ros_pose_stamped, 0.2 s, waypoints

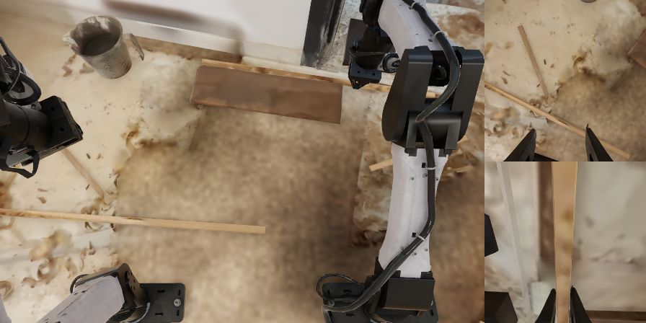R 489 -254 5, 2 -1 -100, -98 21 -2, 12. L 244 302 220, 37 8 -92, 42 -90 9, 47. Camera -9 -11 704, 39 4 -92, 0 -100 -5
right_pose: {position: {x: 0.4892, y: -0.2543, z: 0.0052}, orientation: {x: -0.627, y: 0.779, z: -0.007, w: 0.005}}
right_gripper: {position: 0.0122}
left_pose: {position: {x: 0.2441, y: 0.3017, z: 0.2200}, orientation: {x: 0.956, y: 0.218, z: 0.195, w: 0.004}}
left_gripper: {position: 0.0470}

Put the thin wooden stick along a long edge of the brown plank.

right_pose: {position: {x: 0.4690, y: -0.2499, z: 0.0072}, orientation: {x: -0.635, y: 0.773, z: 0.002, w: -0.001}}
right_gripper: {position: 0.0000}
left_pose: {position: {x: 0.2295, y: 0.3165, z: 0.1912}, orientation: {x: 0.929, y: 0.324, z: 0.180, w: -0.001}}
left_gripper: {position: 0.0461}
